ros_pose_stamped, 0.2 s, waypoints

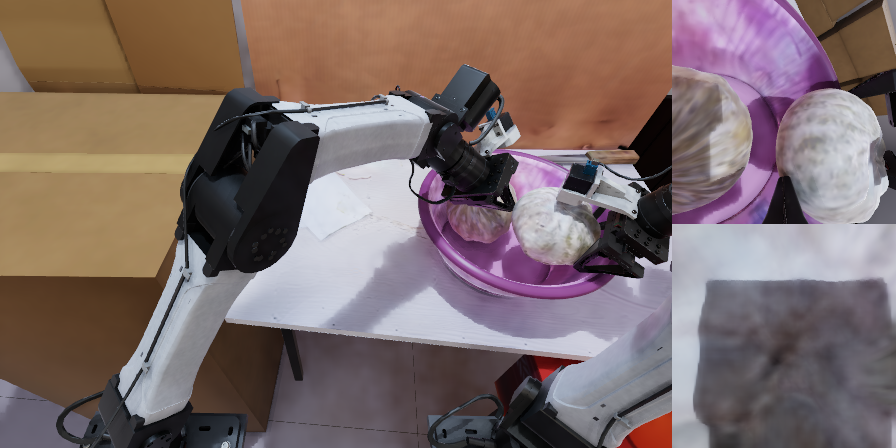R 252 -375 121, 23 29 -93, 85 -52 4, 84. L 317 -267 138, -7 -78 -62, -58 -47 66, 0. Camera -81 0 558, 64 1 -76, 1 -100 0
right_pose: {position: {x: 0.2518, y: -0.3750, z: 0.1206}, orientation: {x: -0.855, y: -0.484, z: -0.173, w: 0.072}}
right_gripper: {position: 0.0843}
left_pose: {position: {x: 0.3171, y: -0.2666, z: 0.1383}, orientation: {x: 0.852, y: -0.291, z: 0.102, w: 0.423}}
left_gripper: {position: 0.0000}

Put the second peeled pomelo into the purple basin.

right_pose: {position: {x: 0.2571, y: -0.3486, z: 0.1207}, orientation: {x: -0.835, y: -0.489, z: -0.222, w: 0.116}}
left_pose: {position: {x: 0.2936, y: -0.2913, z: 0.1368}, orientation: {x: 0.823, y: -0.322, z: 0.099, w: 0.456}}
